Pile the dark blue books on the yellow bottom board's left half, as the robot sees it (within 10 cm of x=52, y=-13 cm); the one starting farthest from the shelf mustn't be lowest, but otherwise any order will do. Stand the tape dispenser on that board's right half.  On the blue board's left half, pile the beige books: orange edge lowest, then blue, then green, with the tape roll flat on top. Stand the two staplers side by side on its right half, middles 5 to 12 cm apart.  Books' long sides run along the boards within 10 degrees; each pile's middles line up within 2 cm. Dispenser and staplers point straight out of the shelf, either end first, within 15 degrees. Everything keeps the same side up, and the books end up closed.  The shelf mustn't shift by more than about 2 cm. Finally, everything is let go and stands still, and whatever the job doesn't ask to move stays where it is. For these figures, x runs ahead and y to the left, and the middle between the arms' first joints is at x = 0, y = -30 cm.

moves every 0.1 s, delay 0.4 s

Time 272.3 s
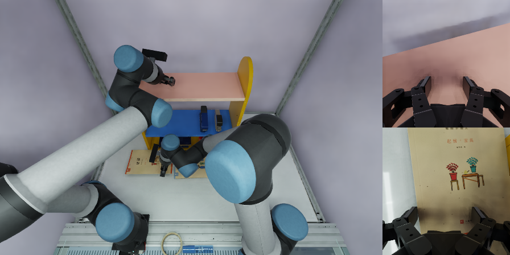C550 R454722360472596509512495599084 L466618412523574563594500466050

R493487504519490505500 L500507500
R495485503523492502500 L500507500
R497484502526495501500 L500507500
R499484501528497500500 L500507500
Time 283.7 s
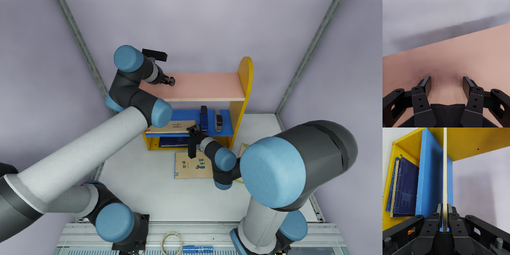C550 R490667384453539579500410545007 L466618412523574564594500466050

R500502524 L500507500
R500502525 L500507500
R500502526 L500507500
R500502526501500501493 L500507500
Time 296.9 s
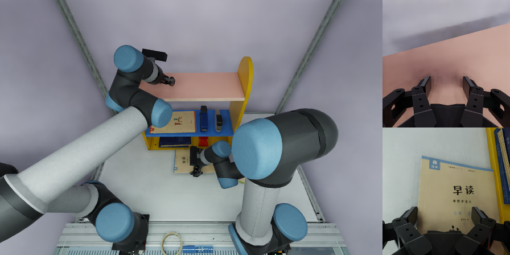C550 R492718360453585523501474597084 L466618412523574564594500466050

R501482497530500501500 L500507500
R501481497530501501500 L500507500
R501481496530501500500 L500507500
R501482496530501500500 L500507500
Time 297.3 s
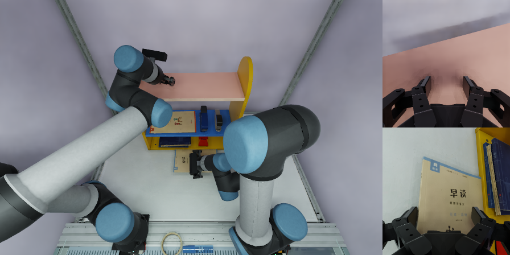C550 R491715360453578542500452588084 L466618412523574564594500466050

R502483495529500500500 L500507500
R502485495528500500500 L500507500
R502487497526500500500 L500507500
R501489498524500500500 L500507500
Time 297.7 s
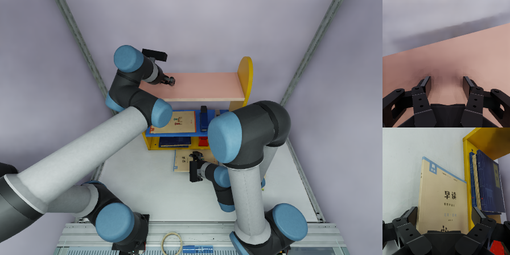C550 R491710359453564560500432573084 L466618412523574564594500466050

R503492500517500500500 L500507500
R505494500511500500500 L500507500
R507497501505500500500 L500507500
R507498501 L500507500
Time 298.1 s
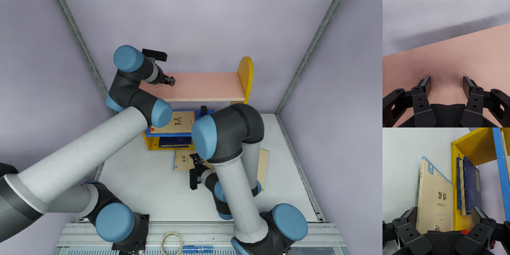C550 R491707359453549573500417556084 L466618412523574564594500466050

R507499501 L500507500
R507499501499500500500 L500507500
R507499500 L500507500
R507499500 L500507500
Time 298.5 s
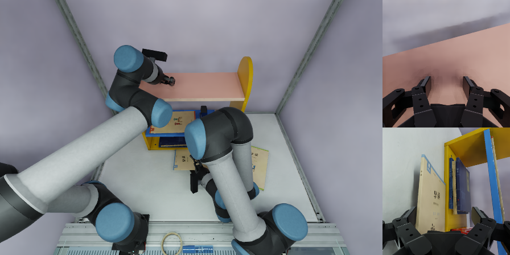C550 R492706359453542577500412548084 L466618412523574564594500466050

R507499500 L500507500
R506500500498500500500 L500507500
R506500500 L500507500
R506500500 L500507500
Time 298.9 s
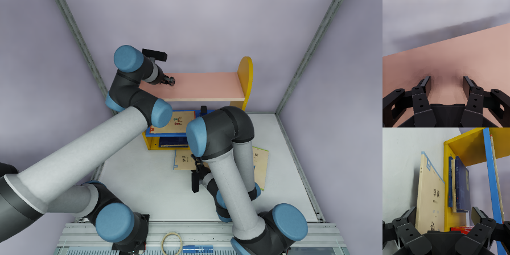C550 R494706359453543577500412548084 L466618412523574564594500466050

R505500500 L500507500
R504500500499500500483 L500507500
R503501500500501500483 L500507500
R503502499500501500483 L500507500
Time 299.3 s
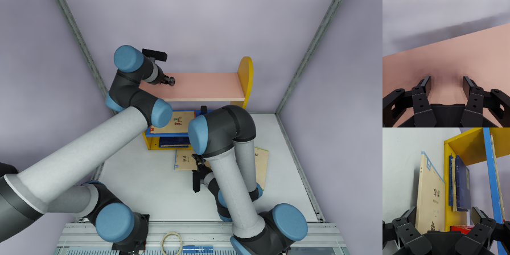C550 R495706359453543577500413549084 L466618412523574564594500466050

R502503499 L500507500
R502502499500500500491 L500507500
R501501499 L500507500
R501501499 L500507500
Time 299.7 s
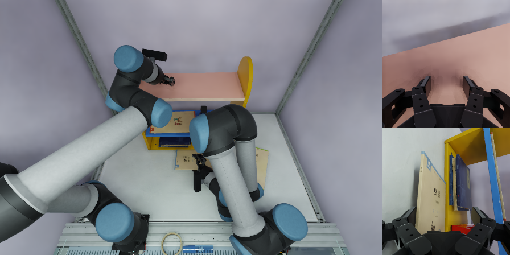C550 R495706359453544576500413550076 L466618412523574564594500466050

R501500499500500500460 L500507500
R501500499500500500460 L500507500
R501500499500500500460 L500507500
L500507500
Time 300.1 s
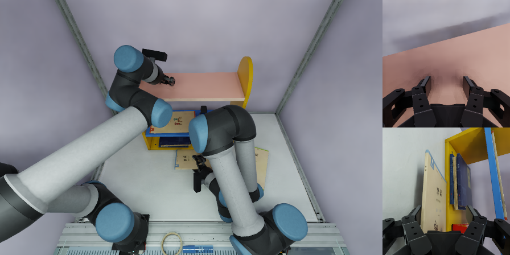C550 R496707359453544577500413550067 L466618412523574564594500466050

R501500499500500499460 L500507500
R500500500500500499460 L500507500
R500500500500500500469 L500507500
R500500500500500500473 L500507500
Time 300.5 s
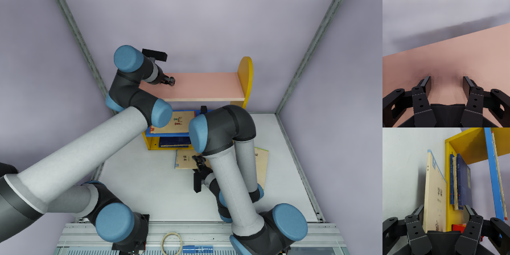C550 R496707359453544577500413550045 L466618412523574564594500466050

R500499500500500500477 L500507500
R500499500500500500488 L500507500
R500499500500500500493 L500507500
R499499500500500500493 L500507500
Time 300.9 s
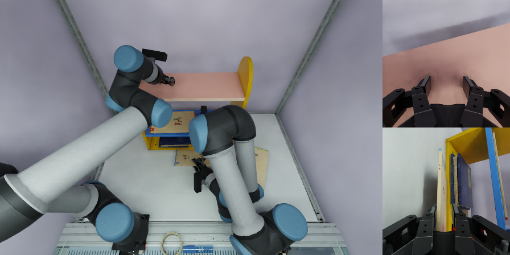C550 R496707359453544577500413550012 L466618412523574564594500466050

R500500500500500500493 L500507500
R500500500 L500507500
L500507500
L500507500
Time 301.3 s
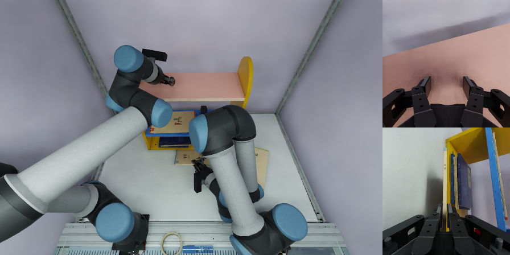C550 R496707359453544577500413550007 L466618412523574564594500466050

L500507500
L500507500
L500507500
L500507500
L500507500
L500507500
L500507500
L500507500
L500507500
R496496497 L500507500
R492492493 L500507500
R483480491 L500507500
R475469490 L500507500
R465453491 L500507500
R456441492 L500507500
R450431493 L500507500
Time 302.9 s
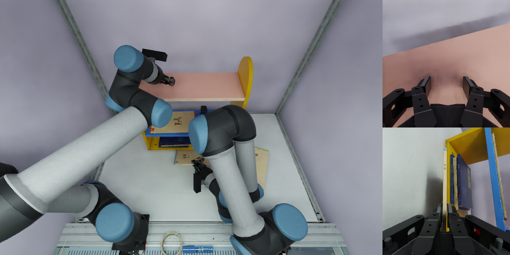C550 R495706358453544576500413550007 L466618412523574564594500466050

R446425493 L500507500
R458440495 L500507500
R457438495 L500507500
R456436495 L500507500
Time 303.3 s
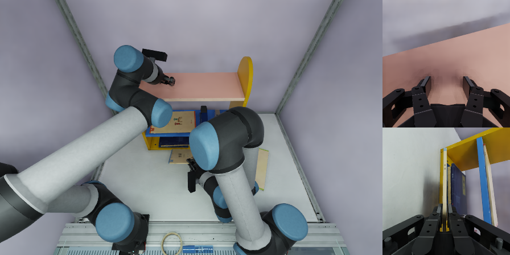C550 R486695356453545576500414550007 L466618412523574564594500466050

R451430494 L500507500
R447425494 L500507500
R458439495 L500507500
R471456496 L500507500
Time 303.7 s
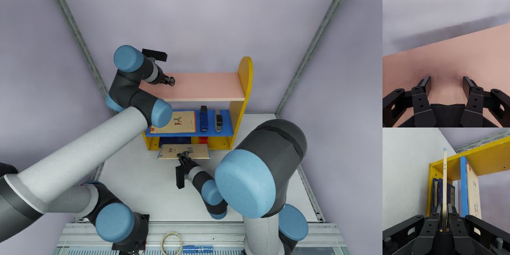C550 R476681355453545576499414550007 L466618412523574564594500466050

R483472497 L500507500
R491484498 L500507500
R495490499 L500507500
R497493500 L500507500
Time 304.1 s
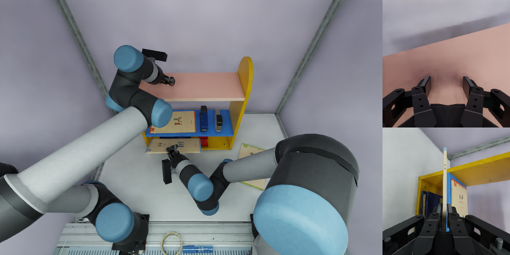C550 R465666354453545576499414550007 L466618412523574564594500466050

R499495500 L500507500
R499496500 L500507500
R500498500 L500507500
L500507500
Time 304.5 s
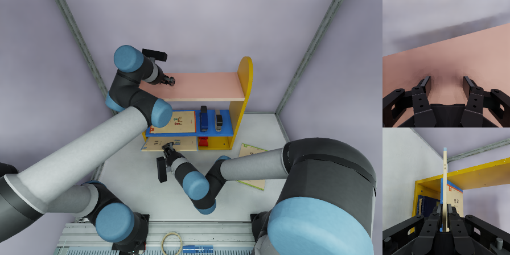C550 R463663353453545576499414550007 L466618412523574564594500466050

L500507500
L500507500
L500507500
R501502506 L500507500
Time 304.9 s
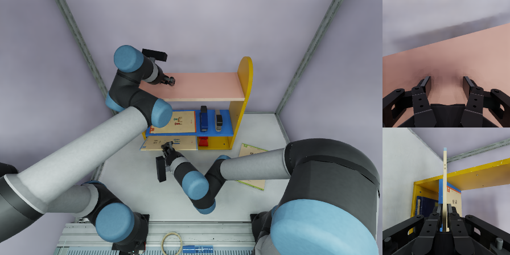C550 R462662353453544577500413550007 L466618412523574564594500466050

R501503512 L500507500
R500504518 L500507500
R500504522501500500493 L500507500
R499504524 L500507500
R499504525 L500507500
R499504526 L500507500
R499504526501500500493 L500507500
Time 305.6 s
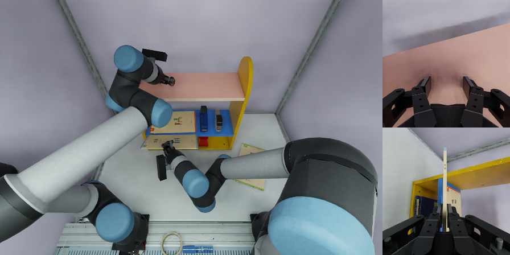C550 R462662356453544577500413550007 L466618412523574564594500466050

R500503520 L500507500
R500503520 L500507500
R500503520501500500493 L500507500
R499503522 L500507500
